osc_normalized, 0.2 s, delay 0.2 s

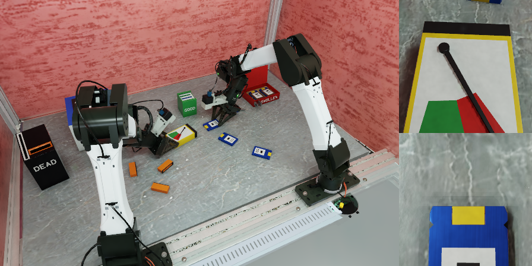R 411 -139 16, -8 52 -85, 99 11 -2, 42. L 380 65 21, 21 -81 -55, -97 -25 -1, 60. Camera -322 261 701, 68 -30 -67, -41 -91 -1

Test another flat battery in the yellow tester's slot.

[-0.001, -0.002, -0.002, 0.000, 0.000, 0.000, 0.26, 0.000, 0.000, 0.000, 0.000, 0.000, 0.000, -0.07]
